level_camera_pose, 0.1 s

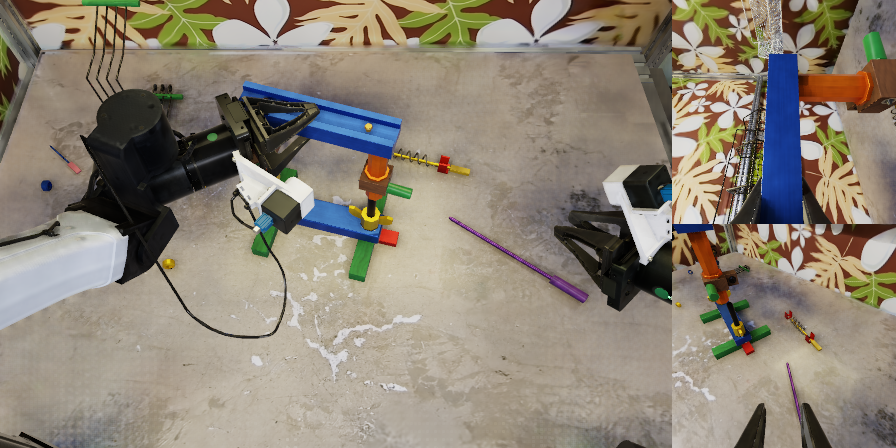R 262 535 282, -60 41 69, 76 1 65, 24. L -37 463 382, 89 2 45, -1 100 -4, 22. Camera 720, -1 88 48, 100 1 0
R565634320440541569576501565024 L491616345589502545499600496022

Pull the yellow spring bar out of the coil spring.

R565634320440541568576502565025 L490616347587502549500600497000
